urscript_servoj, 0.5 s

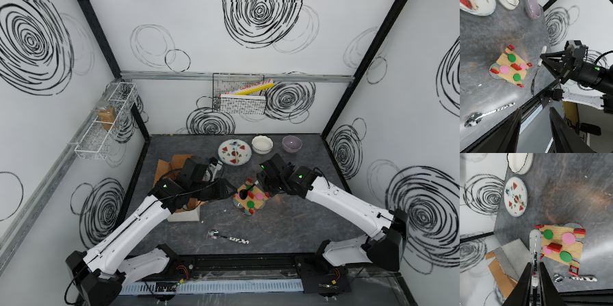R joints 46 79 72 -48 12 96, 273 -68 218, 55 25 -80, -62 -52 -59, 13. L joints -38 61 63 -45 25 -43, 193 64 272, 26 -76 -60, -22 -65 72, 44. Camera -138 82 884, 64 -3 -77, -2 -100 2
servoj([0.7948, 1.3799, 1.2645, -0.8349, 0.2158, 1.6716]) # right
rq_move(220) # right
servoj([-0.6572, 1.0642, 1.1046, -0.7784, 0.4397, -0.7461]) # left
rq_move(133) # left

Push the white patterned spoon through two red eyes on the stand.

servoj([0.7951, 1.3836, 1.2797, -0.8060, 0.2406, 1.6822]) # right
rq_move(239) # right
servoj([-0.6571, 1.0708, 1.1032, -0.7573, 0.4413, -0.7462]) # left
rq_move(136) # left
